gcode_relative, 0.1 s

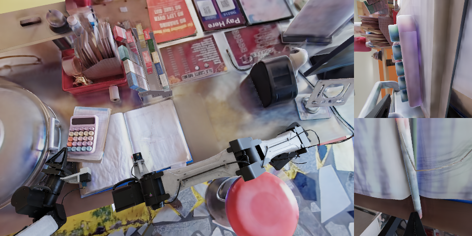R 214 129 166, 20 23 -95, -34 -90 -29, 2. L 476 278 186, 67 -70 -25, -18 17 -97, 61. Camera 154 4 910, 24 -18 -95, -62 -79 -1

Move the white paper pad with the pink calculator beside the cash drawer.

T1 G91 G1 X0.6 Y0.1 Z0.7 A0.0 B0.0 C0.0 S1.2
T2 G91 G1 X-1.0 Y0.4 Z0.2 A-0.3 B-0.4 C0.1 S37.2
